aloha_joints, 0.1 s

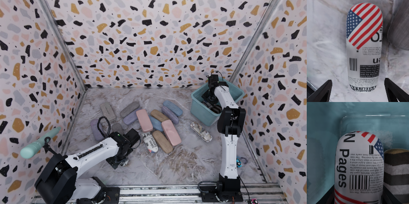R joints -3 144 135 -62 10 45, 557 -367 67, 31 -20 -93, -76 -64 -12, 61. L joints -39 76 44 -61 -14 -90, 165 217 58, 12 20 -97, 77 -64 -4, 85. Camera -130 58 878, 64 -3 -77, -2 -100 2
[-0.684, 1.325, 0.775, -1.071, -0.239, -1.566, 0.89, -0.058, 2.518, 2.349, -1.080, 0.180, 0.792, 0.64]

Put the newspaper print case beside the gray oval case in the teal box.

[-0.650, 1.359, 0.687, -0.902, -0.235, -1.520, 0.90, -0.062, 2.552, 2.381, -1.086, 0.179, 0.788, 0.78]
